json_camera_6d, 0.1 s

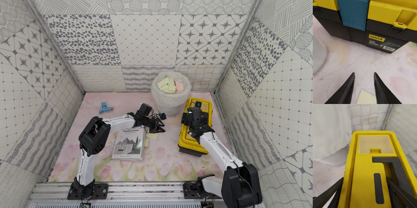R 228 82 852, 22 -20 95, 96 21 -18, 86. L 43 159 911, 82 38 43, 3 73 -69, 43. Camera 887, 0 -63 -77
{"right": {"position": [0.228, 0.082, 0.852], "rotation": [0.161, -0.957, -0.240, 0.962, 0.207, -0.177], "gripper": 0.086}, "left": {"position": [0.043, 0.159, 0.911], "rotation": [0.578, -0.573, -0.582, 0.026, 0.725, -0.688], "gripper": 0.043}}

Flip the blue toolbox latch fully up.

{"right": {"position": [0.229, 0.069, 0.819], "rotation": [0.212, -0.899, -0.383, 0.914, 0.321, -0.248], "gripper": 0.045}, "left": {"position": [0.081, 0.133, 0.917], "rotation": [0.344, -0.606, -0.718, -0.068, 0.746, -0.662], "gripper": 0.040}}
